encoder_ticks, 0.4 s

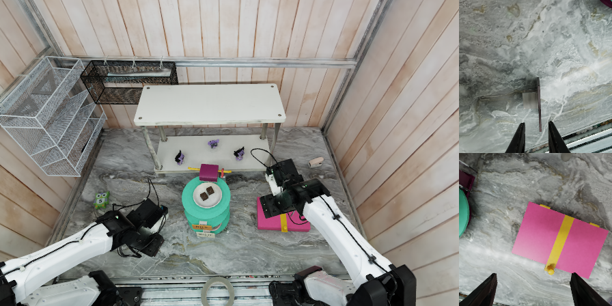R joints 19 67 56 -57 3 2, 244 -229 157, 35 8 -93, 27 -96 2, 77. L joints -40 65 36 -51 -3 -14, 154 184 66, 16 -8 -98, -44 -90 0, 23. Camera -118 -57 882, 63 -2 -78, -2 -100 1
2259,2808,2682,1396,2077,2075,77,1591,2788,2463,1466,2016,1888,23

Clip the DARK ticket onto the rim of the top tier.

2223,2808,2729,1409,2064,2056,78,1591,2788,2463,1466,2016,1888,24
